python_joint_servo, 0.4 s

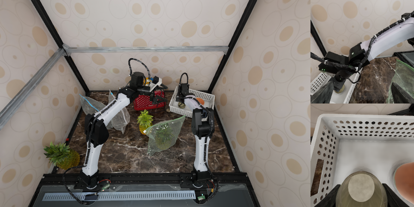R joints 6 127 102 -27 16 19, 570 -298 89, 60 -21 -77, -33 -94 0, 66. L joints -32 126 123 -16 60 21, 407 -122 326, -6 -98 -17, -99 8 -9, 92. Camera -128 -53 883, 64 -1 -77, -1 -100 1
right.servo_j([0.107, 2.214, 1.774, -0.465, 0.280, 0.336])
right.gripper.move(0.066)
left.servo_j([-0.561, 2.202, 2.142, -0.280, 1.048, 0.375])
left.gripper.move(0.092)

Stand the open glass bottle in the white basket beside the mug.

right.servo_j([0.108, 2.212, 1.773, -0.473, 0.277, 0.337])
right.gripper.move(0.048)
left.servo_j([-0.561, 2.205, 2.142, -0.280, 1.046, 0.375])
left.gripper.move(0.093)
